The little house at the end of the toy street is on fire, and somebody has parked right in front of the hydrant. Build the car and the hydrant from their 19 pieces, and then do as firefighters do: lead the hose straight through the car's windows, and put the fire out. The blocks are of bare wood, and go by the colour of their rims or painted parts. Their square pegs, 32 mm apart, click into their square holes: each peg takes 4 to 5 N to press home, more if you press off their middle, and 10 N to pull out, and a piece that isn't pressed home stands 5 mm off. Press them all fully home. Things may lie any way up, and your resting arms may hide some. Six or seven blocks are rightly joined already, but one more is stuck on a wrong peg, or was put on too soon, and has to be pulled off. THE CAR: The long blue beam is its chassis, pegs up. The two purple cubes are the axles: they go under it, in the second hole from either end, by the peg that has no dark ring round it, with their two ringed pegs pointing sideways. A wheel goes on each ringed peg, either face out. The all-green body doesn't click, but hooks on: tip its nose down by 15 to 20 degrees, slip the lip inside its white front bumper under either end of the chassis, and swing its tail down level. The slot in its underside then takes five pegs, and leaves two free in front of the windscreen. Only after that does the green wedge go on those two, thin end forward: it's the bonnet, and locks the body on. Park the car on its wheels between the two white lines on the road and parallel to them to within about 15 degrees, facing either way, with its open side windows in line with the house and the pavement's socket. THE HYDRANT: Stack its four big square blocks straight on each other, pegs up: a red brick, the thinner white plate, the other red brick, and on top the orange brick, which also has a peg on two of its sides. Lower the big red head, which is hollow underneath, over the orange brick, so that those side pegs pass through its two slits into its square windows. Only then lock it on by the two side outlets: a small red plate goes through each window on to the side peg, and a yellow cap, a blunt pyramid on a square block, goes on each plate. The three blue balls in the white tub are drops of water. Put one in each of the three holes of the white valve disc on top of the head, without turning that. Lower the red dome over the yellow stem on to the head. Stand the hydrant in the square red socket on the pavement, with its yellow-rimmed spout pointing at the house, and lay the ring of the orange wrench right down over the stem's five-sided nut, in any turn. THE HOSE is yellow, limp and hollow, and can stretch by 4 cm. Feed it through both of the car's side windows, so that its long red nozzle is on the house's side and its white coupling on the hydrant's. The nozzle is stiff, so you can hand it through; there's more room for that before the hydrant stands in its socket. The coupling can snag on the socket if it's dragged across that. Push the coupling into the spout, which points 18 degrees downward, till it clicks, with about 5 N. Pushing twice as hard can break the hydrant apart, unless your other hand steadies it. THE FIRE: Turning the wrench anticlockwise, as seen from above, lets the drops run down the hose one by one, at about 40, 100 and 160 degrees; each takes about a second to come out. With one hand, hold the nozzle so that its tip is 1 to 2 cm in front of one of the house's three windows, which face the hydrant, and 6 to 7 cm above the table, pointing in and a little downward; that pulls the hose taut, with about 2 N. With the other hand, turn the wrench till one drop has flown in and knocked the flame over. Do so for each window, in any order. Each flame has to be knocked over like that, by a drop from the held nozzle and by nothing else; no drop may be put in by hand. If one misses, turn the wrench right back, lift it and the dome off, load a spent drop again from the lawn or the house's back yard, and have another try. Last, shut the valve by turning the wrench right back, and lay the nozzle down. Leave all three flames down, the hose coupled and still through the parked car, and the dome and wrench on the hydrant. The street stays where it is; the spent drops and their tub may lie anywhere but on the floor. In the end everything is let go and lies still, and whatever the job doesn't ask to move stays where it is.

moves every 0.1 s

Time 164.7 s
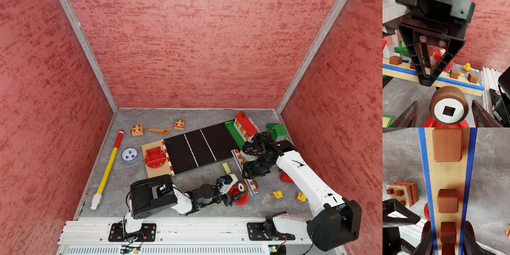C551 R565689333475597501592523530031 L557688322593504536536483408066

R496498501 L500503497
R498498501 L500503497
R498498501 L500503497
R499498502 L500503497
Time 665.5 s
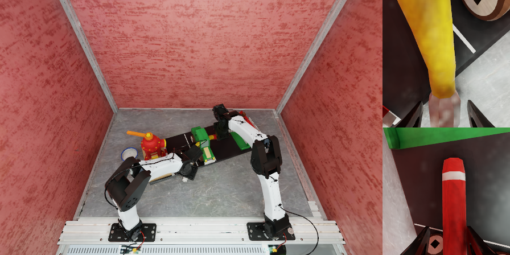C551 R543708405496595530528530409046 L498718349509597523594499465055

R504511496498499497500 L500501501
R503510497498499498500
R503509497498499498500 L500502501
R503509497498499498500
R503509497498499498500 L500501501
R503509497498499498500
R503509497498499498500
R503509497498499498500
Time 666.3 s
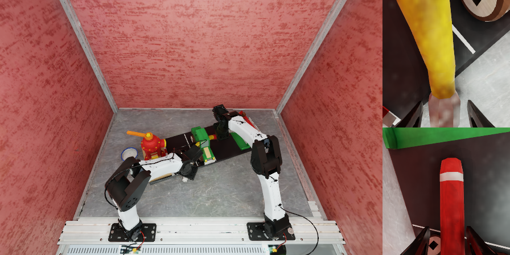C551 R543709405496595530529530409046 L498718349509597523594499465055

R503508498
R502505499
R502502500
hold
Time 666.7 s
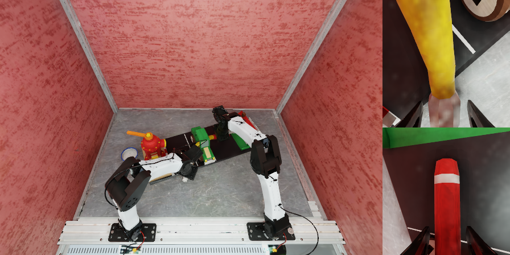C551 R543711404497596528530528409046 L498718349509597523594499465055

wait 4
L501501501
L501502501
L501501501
L500499501
hold
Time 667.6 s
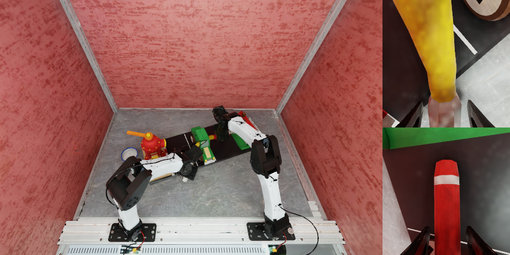C551 R543711404497596528530528409046 L498718349509597523594500465055

L500498500
L500498500
L500498500
L500498500
L500498500
L500498500
L500498500
L500498500
L500498500
hold
hold
L500498500
L500498500
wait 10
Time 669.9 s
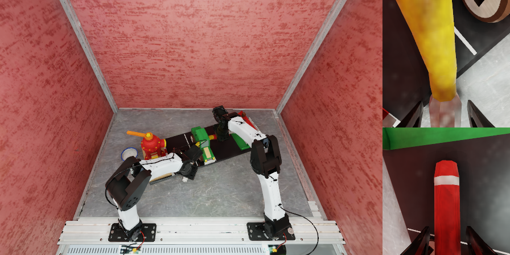C551 R544711404497596528530528409046 L498718349509597523594499465055

R500499500500500500460 L500500499500500501460
R500499500500500500460 L500500499500500501460
R500499500500500500473 L500500499500500501466
R500499500500500500473 L500500500500500501466
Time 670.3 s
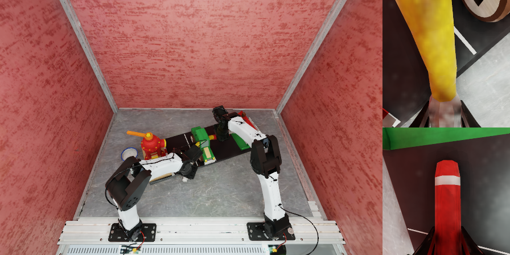C551 R544711404497596528530528409028 L498718349510597523594499465035

R500499500500500500473 L500500500500500501466
hold
hold
hold
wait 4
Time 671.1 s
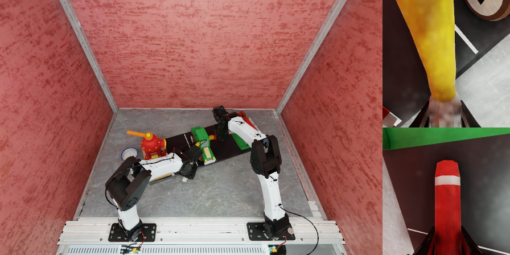C551 R544711404498596528530528409028 L498718349509597523594500465035

hold
hold
hold
hold
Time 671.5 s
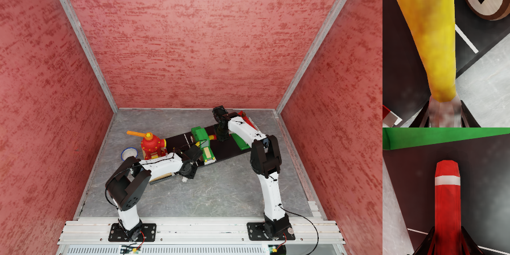C551 R544711404498596528530528409028 L498718349508597523594500465035

L501490501501501500490
R501499501501500499490 L501479501501502501490
R502497502501501498490 L499469503501507504490
R504496502501501497490 L498463506502512506490
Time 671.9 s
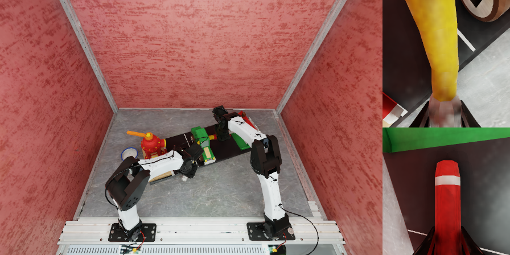C551 R544711404499596529530528409028 L498715349506598521593502464035

R504495502502502496490 L496460511503516508490
R504495502502502496490 L493461514503518510490
R505495502502502495490 L490463515502520511490
R506493503502503494490 L486468517501520512490
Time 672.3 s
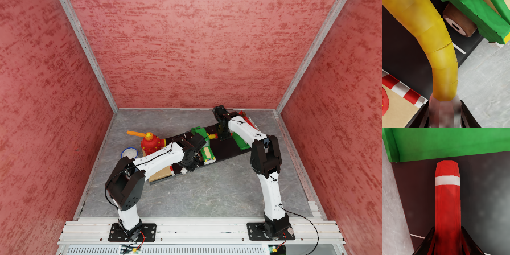C551 R547710406504595531529528409028 L498700353503597523584509447035

R507491503503503494490 L483473518500520514490
R508492504503503493490 L483479517499520515490
R509494503503504492490 L482482517498521516490
R509492504504504492490 L482482518498521516490
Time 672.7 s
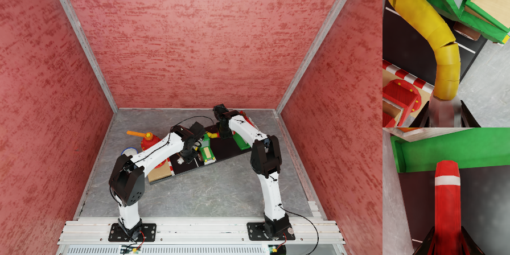C551 R550707406512594533529528409028 L495691360497597524571519433035

R509492505504504492490 L481484521498521516490
R508493505504504493490 L480487523498521515490
R507493505504504494490 L480496526498521515490
R505495504504504494490 L481502529498521514490
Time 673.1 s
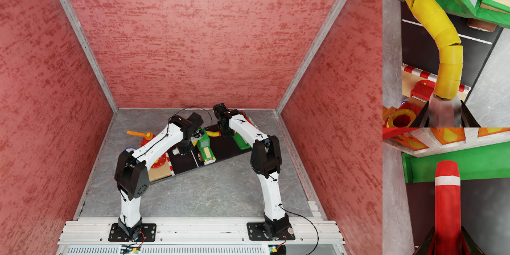C551 R554705408519591535529529409028 L489686368489596525554527420035

R503497503502503496490 L487506521499515511490
R501497503502502496490 L489510519499514510490
R500498503502502497490 L491511517499513509490
R501501502502502497490 L492511519500513507490
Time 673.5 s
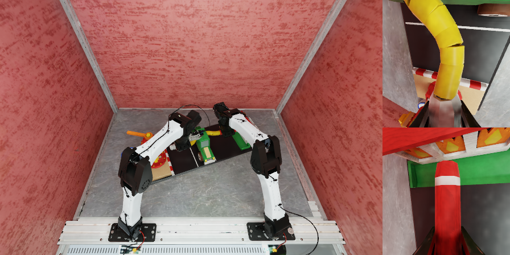C551 R555703408523590537529530409028 L486687373484596525541529414035

R500503501501502497490 L493511519500511506490
R499503501501502498490 L495510518501509505490
R498503501 L497509516501508504490
R497503501 L498508515501507503490
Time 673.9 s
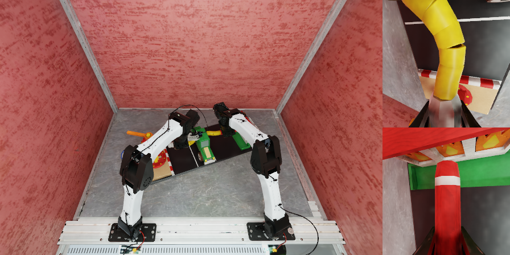C551 R556703408524590537528530409028 L483690376481595525531530410035

R497503501 L499506514502505502490
R497504501 L497505512502504501490
R497504501 L495504511502503501490
R497504501 L494504509501503501490
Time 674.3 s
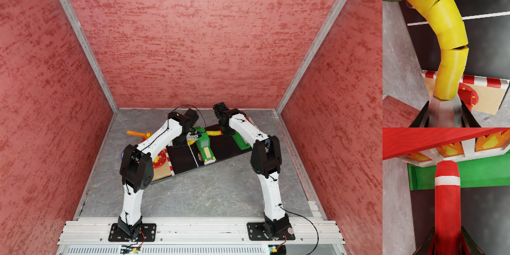C551 R556703408525590537528530409028 L482690378480594527526532409035

R496503501 L495505507
R496504501 L497505505
R497504501 L498505503
R497504501 L499505503
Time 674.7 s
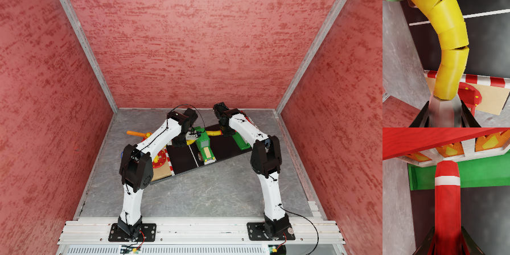C551 R556703408525590537528530409028 L481690379480594528524532408035

R496503501 L499505503
R497504501 L498505503
R496504501 L499505503
R496504501 L499505503
R496504501 L499506503
R496504501 L499505503
R496504501 L499505503
R497504501 L499505503
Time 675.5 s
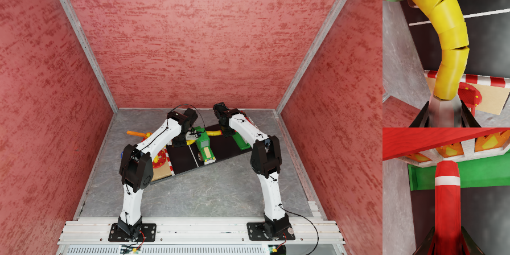C551 R556703408525589537528530409028 L481690379480594528524532408035

R497504501 L499505503
R496504501 L499505503
R496504501 L499505502
R496504501 L499505502
R497504501 L499505500
R496504501 L500506500
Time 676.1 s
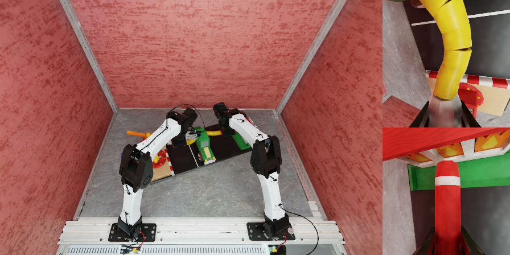C551 R556703408525589537528530409028 L481690380480594529524533409035

R496504501 L500506499
R497504501 L500505499
R496504501 L499505499
R496504501 L499505499
R496504501 L499505499
R496504501 L499505499
R496504501 L499505499
R497503501 L499505499
R497503501 L500505499
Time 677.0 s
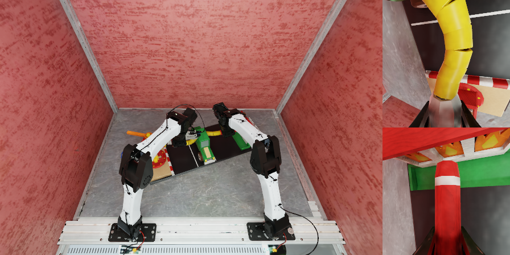C551 R556703408525589537528530409028 L481690380480594529524533409035

R497503501 L500504499
R497503501 L500503499
R497503501
R497503501
R497503501
R497503501
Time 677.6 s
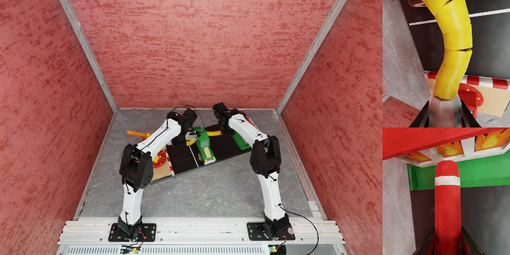C551 R556703408525589537528530409028 L481691380480594528524532409035

R497502501
R498501501
hold
hold
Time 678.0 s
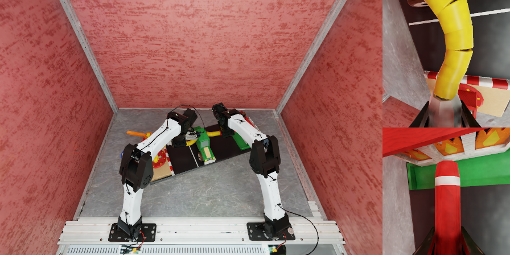C551 R556704408526589537528530409028 L481691380480594528524532409035

hold
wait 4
L497499499
L494499498
L493499498
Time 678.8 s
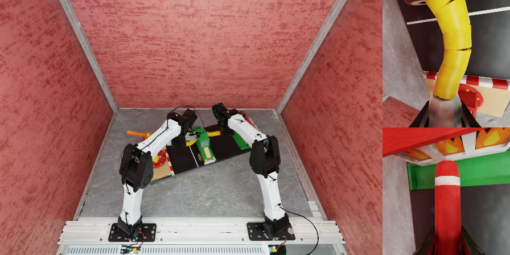C551 R555704409526589537528530409028 L480692380479594527524532408035

L493496498
L495492499
L497489499
L497488499503500498490
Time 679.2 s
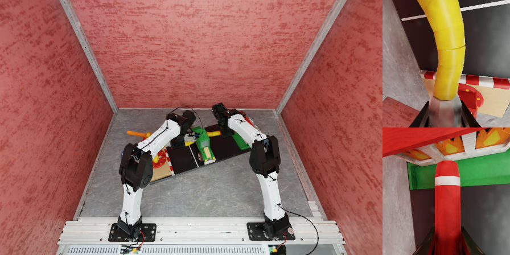C551 R555704409526589537528530409028 L479694379478594526524531408035

L497488499503500498490
L497487499503500498490
L497484499503500498490
L496483499503500498490
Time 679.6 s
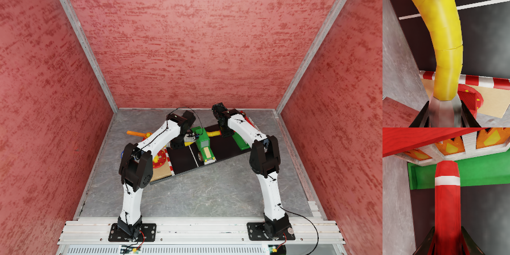C551 R555704409526589537528530409028 L479695379478594525524530408035

L494482498503500498490
L493482497503500498490
L492481496503500498490
L493482496503500498490
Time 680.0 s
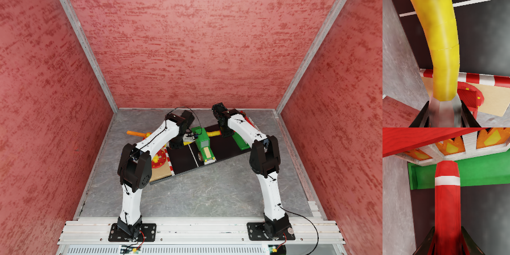C551 R555704409525589538528530409028 L477694379478594525524531408035

L493483496503500498490
L495484497503500498490
L497485498
L497485498
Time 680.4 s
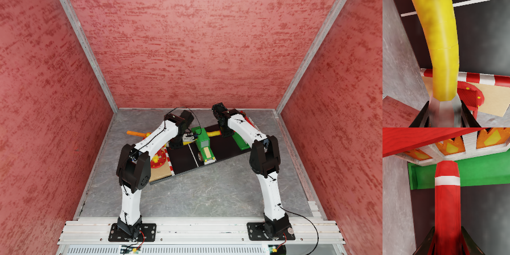C551 R555704409525589538528530409028 L477694379479594526524531408035

L497485498
L497485498
L497485498
L497485498
L497485498
L497485498
L497487499
L497491500
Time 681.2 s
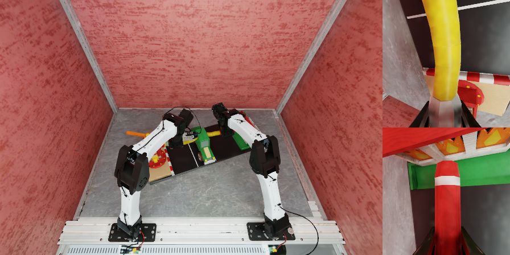C551 R555704409525589538528530409028 L477691379481594528525533409035

L496495500
L496497500
L496497500
L496497500
L496497500
L496497500
L497497500
L497497500
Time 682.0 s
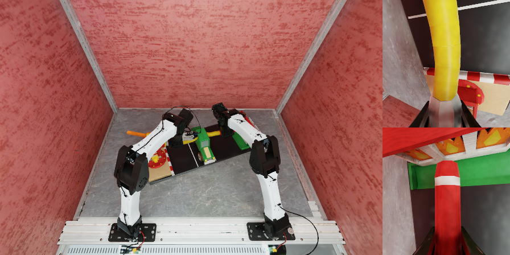C551 R555704409525589538528530409028 L477691379481594529525533409035

L497498500
L497498500
L498499500
L498499500
L498499500
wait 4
R498500499 L496498499
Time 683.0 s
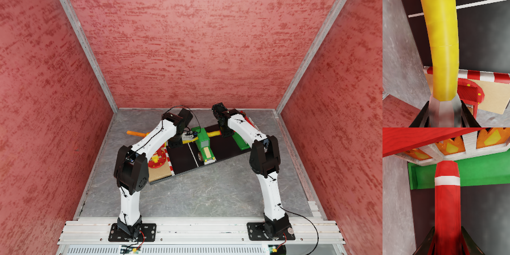C551 R555704409525589537528530409028 L477690379481594528525533409035

R496500498 L494497498
R495500498 L492497497
R494500498 L491498496
R495500498 L492500496
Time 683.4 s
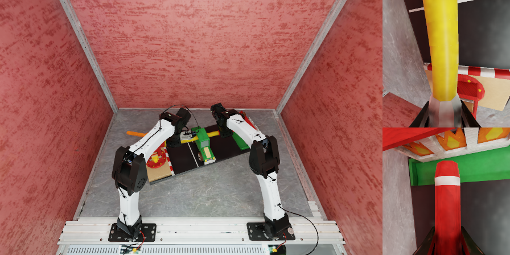C551 R553703408525589538528531409028 L475689378480594528526533409035

R496500499 L493500497
R498501499 L493500497
L492501497
R500502499 L485500494498499504490
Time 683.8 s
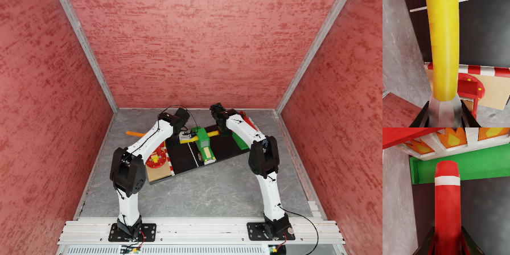C551 R552703408524589538528532409028 L474688378482594529525533409035

R500502499 L478500492497498506490
R501503500 L471500489496497509490
R501502500 L465499486495496511490
R502502500 L465499486496497508490
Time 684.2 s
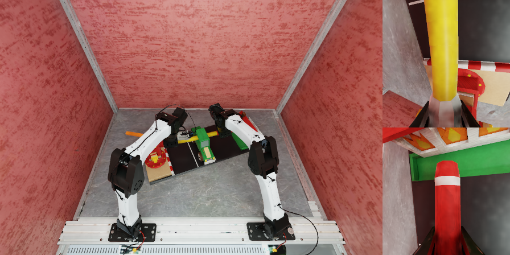C551 R551703408524589539528532409028 L472687377481594529526533409035

R503502500 L468500486497499505490
R504502500 L468501486495501510490
R504502500 L467502486491501517490
R504503500 L468503486490496521490
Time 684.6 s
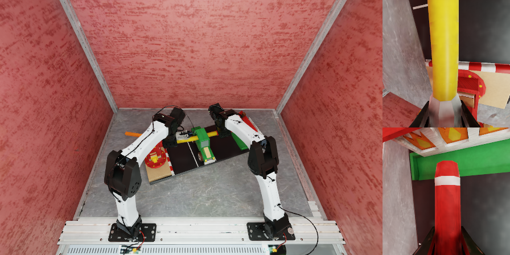C551 R551703408524589539528532410028 L471687377485594531526534410035

R504503500 L467503486491492524490
R504502500 L467503486494491518490
R504502500 L468502487497491512490
R504503500 L479503491497496508490
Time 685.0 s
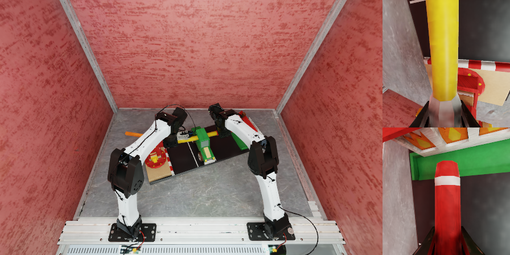C551 R551703408524589539528532410028 L471687377481594529527533410035

R504502500 L488504494497500506490
R504502500 L491504495497501506490
R504502500 L496504498498501504490
R504502501 L501505500499501502490
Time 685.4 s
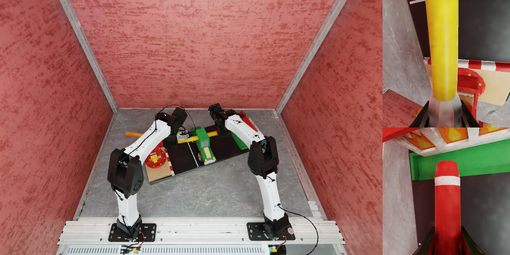C551 R551703408524589539528532410028 L471687377481594529526533409035

R504502500 L504505501499501501490
R504502500 L507506502500501500490
R504502500 L509506503500502499490
R504502500 L511506504
R504502500 L512506505500502498490
R504502500 L515506506500502497490
R504502500 L517507507501502497490
R504502500 L516507506500502497490
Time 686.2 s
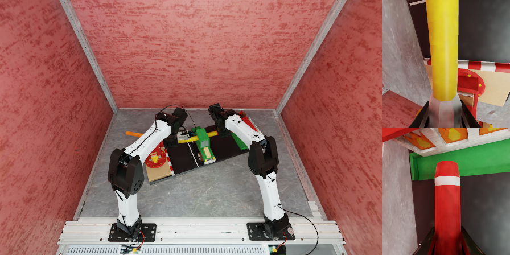C551 R551703408524589539528532409028 L472687377481594529526533409035

R504502500 L514506506500502497490
R504502500 L514507506500502497490
R504502500 L514506506501502497490
R504502500 L514506506501502497490
R504502500 L514506506501502497490
R504502500 L514506506501502497490
R503502500 L514506506501502497490
R503501500 L513505506501502497490
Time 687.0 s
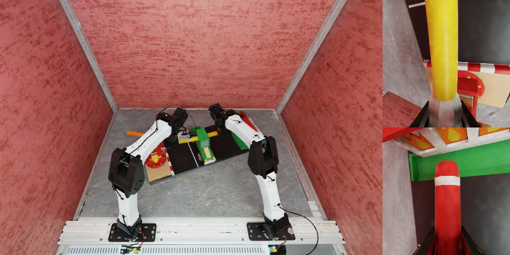C551 R551703408524589538528531409028 L473688377481594528526533409035

R502501500 L510504505
L509502505501501497490
L509502505501501497490
L509502505501501497490
L509502505501501497490
L509502505501501497490
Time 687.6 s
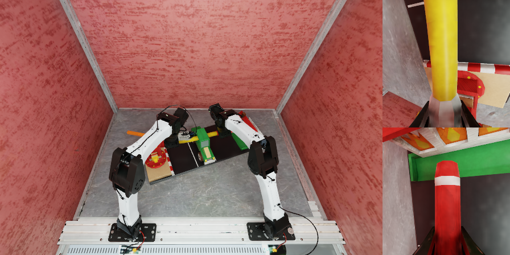C551 R551704408524589538528531409028 L473688377481594528525532409035

L509502505501501497490
L509502505502501497490
L509502505502501497490
L509502505502501497490
L509502505502501497490
L509502505502501497490
L508502505502501497490
L508501505502501497490
L508501504502501497490
L507501504502501497490
L507501504501501497490
L505500503501500498490
L502500502
L500499500500500500490
L498498499
L498498500500500500515
